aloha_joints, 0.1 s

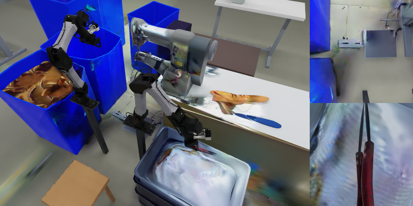R joints -95 91 50 -12 0 -30, -30 -619 58, -4 -57 -82, -91 -32 27, 16. L joints 11 76 99 -85 8 11, 271 267 306, 47 -3 -88, -2 -100 2, 92. Camera -596 -645 1021, 59 30 -75, 45 -89 0
[0.201, 1.327, 1.733, -1.487, 0.131, 0.189, 1.00, -1.660, 1.592, 0.865, -0.218, 0.001, -0.519, 0.17]

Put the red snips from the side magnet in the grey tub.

[0.201, 1.327, 1.733, -1.487, 0.131, 0.189, 1.00, -1.714, 1.696, 0.800, 0.052, 0.004, -0.515, 0.10]
